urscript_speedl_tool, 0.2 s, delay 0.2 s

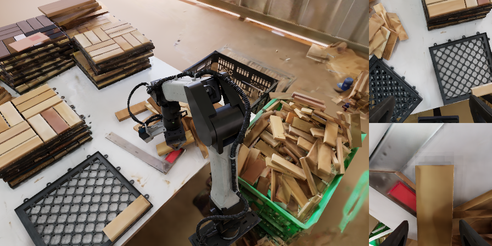R -35 676 520, 5 100 0, -25 1 97, 65. L -443 424 184, -22 89 39, 84 -2 54, 94. Camera 727, 0 74 67, 100 0 0

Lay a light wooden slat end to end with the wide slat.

speedl(in_tool([0.000, 0.000, 0.000, 0.00, 0.00, 0.00]), a=5) # right
rq_move(76) # right
speedl(in_tool([0.000, 0.000, 0.000, 0.00, 0.00, 0.00]), a=5) # left
rq_move(0) # left
